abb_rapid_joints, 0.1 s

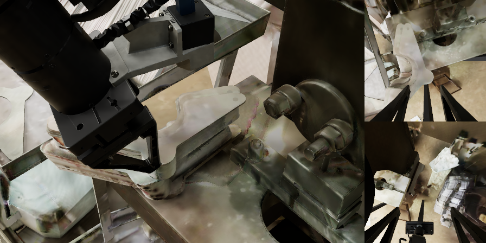R joints -12 78 99 -84 -6 -11, 279 -352 303, 47 1 -88, 1 -100 -1, 93. L joints -31 71 49 -41 4 5, 243 149 110, 35 -29 -89, -61 -79 2, 57. Camera -26 -47 460, 62 34 -70, 49 -87 0
T_ROB_R: MoveAbsJ [-12.0,77.7,98.8,-83.5,-6.2,-11.0], vmax, fine, tool0;
T_ROB_R: g_MoveTo 93.2;
T_ROB_L: MoveAbsJ [-31.5,71.0,48.8,-41.3,3.6,5.0], vmax, fine, tool0;
T_ROB_L: g_MoveTo 57.1;

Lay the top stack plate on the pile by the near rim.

T_ROB_L: MoveAbsJ [-31.4,70.3,48.1,-38.5,3.0,4.8], vmax, fine, tool0;
T_ROB_L: g_MoveTo 57.2;
